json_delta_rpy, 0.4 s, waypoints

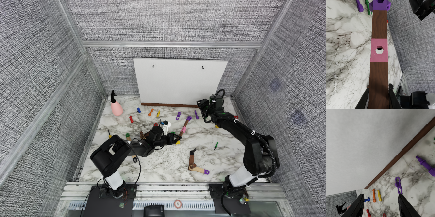R 475 -190 196, 82 26 -51, -35 -49 -80, 49. L 274 -38 111, 32 -88 -34, -31 -44 84, 26. Camera -124 59 886, 64 0 -77, 0 -100 0

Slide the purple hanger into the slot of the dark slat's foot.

{"right": {"position": {"x": 30.5, "y": 49.3, "z": -49.3}, "rotation": {"roll": -21.2, "pitch": 11.3, "yaw": -0.2}}, "left": {"position": {"x": -15.6, "y": 11.5, "z": -27.5}, "rotation": {"roll": 17.0, "pitch": -12.1, "yaw": -6.4}, "grip": 0.00}}
